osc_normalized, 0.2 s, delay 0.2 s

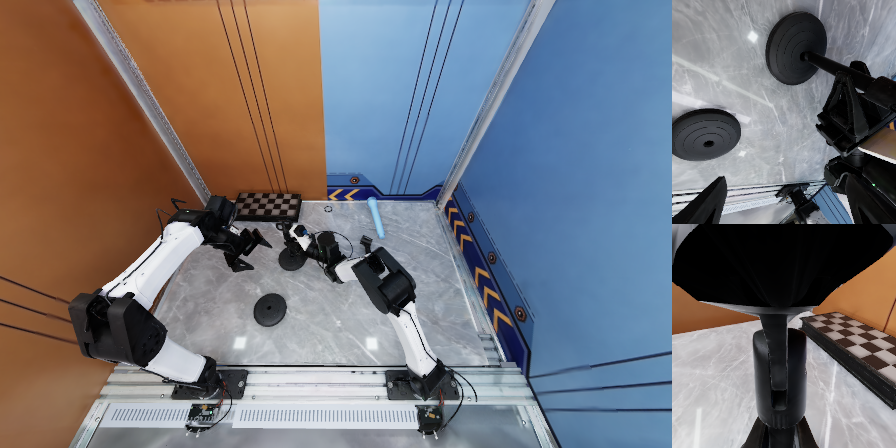R 427 119 116, 43 90 -8, 90 -43 0, 16. L 324 188 183, 14 -48 -87, 61 -65 46, 86. Camera -56 -62 796, 64 0 -77, 0 -100 0

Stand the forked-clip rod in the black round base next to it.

[-0.012, -0.007, -0.007, 0.002, 0.002, 0.003, 1.00, 0.000, 0.000, 0.000, 0.000, 0.000, 0.000, -0.84]
